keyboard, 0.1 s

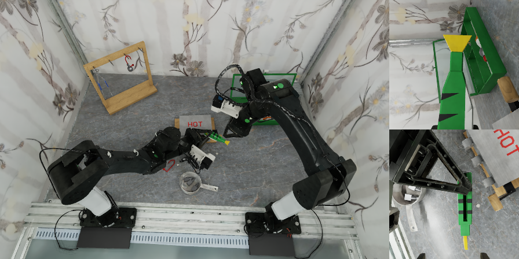R 126 651 400, -45 89 5, 41 16 90, 41. L 62 725 424, 84 22 50, -18 98 -12, 25. Camera 903, 1 85 53, 100 -1 0

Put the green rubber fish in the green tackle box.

R> a1 f1 L> x25
